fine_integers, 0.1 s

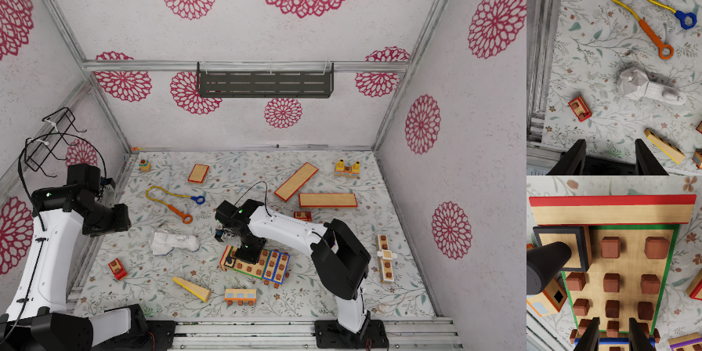R 203 -21 84, -1 0 -100, 94 -33 -1, 28. L 237 350 223, 29 6 -95, 20 -98 0, 45. Camera -130 -65 890, 63 1 -77, 0 -100 -1
20289,-2064,8399,-25599,-18165,92,2781,23652,35036,22331,-30626,-3133,-4708,4547

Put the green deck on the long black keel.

20369,-1967,7252,-25513,-18247,-79,2726,23660,35029,22340,-30624,-3127,-4729,4600
